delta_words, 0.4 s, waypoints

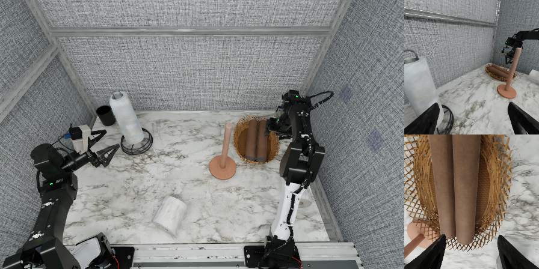R 325 748 588, -12 98 16, 97 15 -18, 69. L -325 574 436, 71 1 70, 70 -2 -71, 90. Camera 882, 0 78 62, 100 0 0

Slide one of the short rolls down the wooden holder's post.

R right 16 up 16 near 65 tipnear 5 ccw 3 tipright 3 open 1 L right 0 open 1
